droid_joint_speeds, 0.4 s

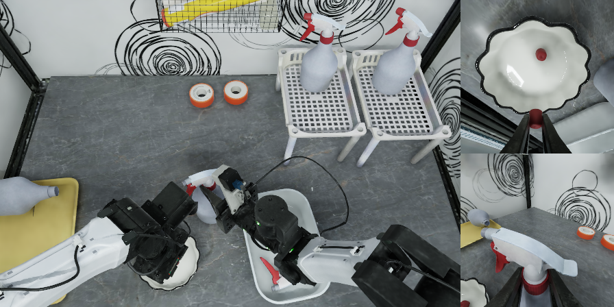R joints 45 103 36 57 -1 0, 328 34 151, 67 72 -17, 73 -69 -1, 32. L joints -42 87 56 -54 7 -103, 187 111 86, 1 -15 -99, 88 -47 8, 16. Camera 6 1 845, 50 -1 -87, -2 -100 0

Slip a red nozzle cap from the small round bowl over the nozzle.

[-0.33, 0.08, 0.12, -0.10, -0.88, -0.15, 0.72, -0.21, -0.40, -0.07, 0.26, -0.50, 1.20, 0.90]
